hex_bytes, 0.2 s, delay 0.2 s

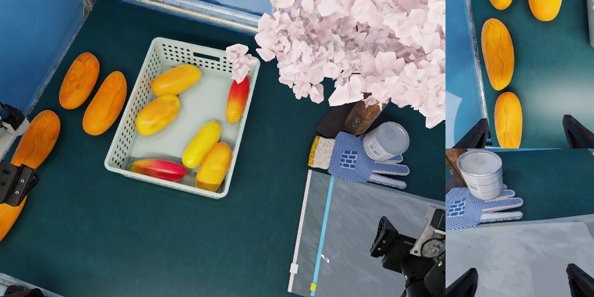R 365 703 102, 24 59 77, 95 1 -31, 92. L -383 612 195, -2 94 35, 91 16 -38, 81. Camera 762, 0 93 36, 100 0 0

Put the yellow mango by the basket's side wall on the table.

8008008008008008000008BB86D8277E37F98471D8
